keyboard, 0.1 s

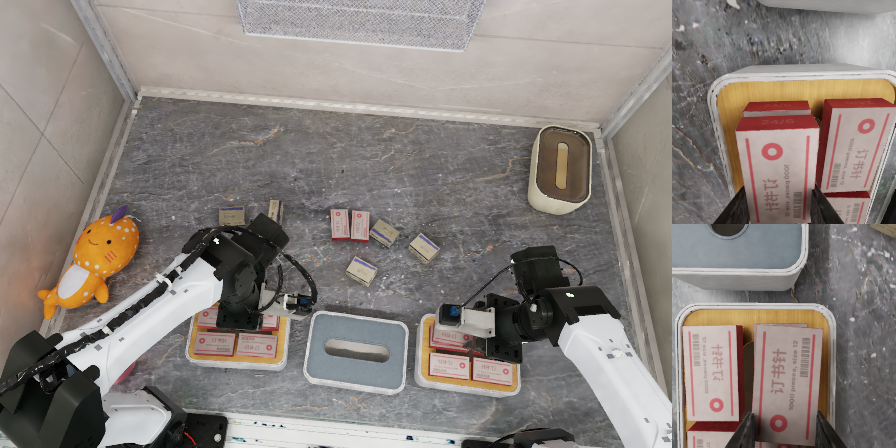R 250 818 199, -40 92 7, 14 -1 99, 38. L -134 818 236, 1 100 0, -5 0 -100, 38. Camera 917, 2 89 45, 100 -2 0

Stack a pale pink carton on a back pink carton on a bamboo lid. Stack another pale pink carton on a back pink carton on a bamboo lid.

R> z15 L> z15
